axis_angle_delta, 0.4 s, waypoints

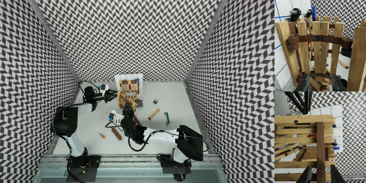R 281 14 261, 99 13 -6, 7 -12 99, 27. L 414 110 221, 24 -97 0, -97 -24 0, 31. Camera -113 -59 887, 63 1 -77, 0 -100 -1

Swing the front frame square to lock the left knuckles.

right position: 4.5 0.8 -0.2; rotation: -0.20 0.19 0.96 0.6; gripper: 2.8
left rotation: -0.08 -1.00 0.00 0.2; gripper: 3.1
